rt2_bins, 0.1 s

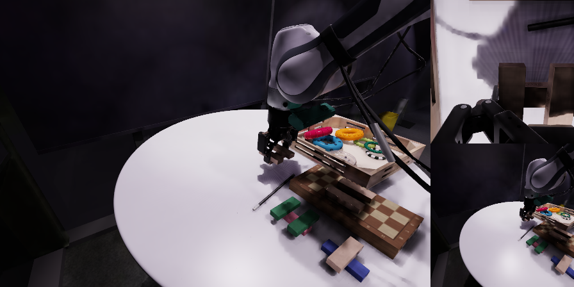R 648 163 31, 1 1 -100, -9 100 1, 75. Camera 257 557 387, 78 -38 -49, -46 -89 -4

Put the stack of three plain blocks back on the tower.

0 116 126 138 128 128 128 114
